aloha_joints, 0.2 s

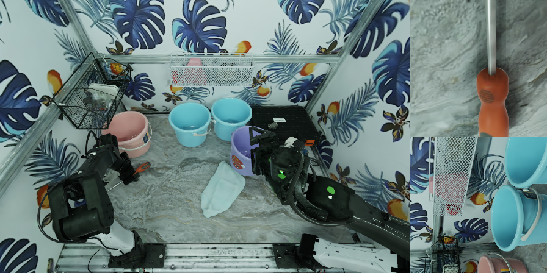R joints 58 62 65 -21 44 93, 272 -94 376, 95 21 -24, -19 -21 -96, 93. L joints 27 95 62 -43 9 -107, 324 398 77, 25 -6 -97, 78 61 17, 92. Camera -56 59 807, 63 0 -78, 0 -100 0
[0.466, 1.655, 1.080, -0.753, 0.157, -1.863, 0.99, 1.008, 1.083, 1.141, -0.369, 0.771, 1.618, 0.99]

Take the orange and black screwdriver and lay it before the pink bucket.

[0.469, 1.616, 1.129, -0.824, 0.159, -1.870, 1.00, 1.008, 1.084, 1.141, -0.369, 0.771, 1.618, 1.00]
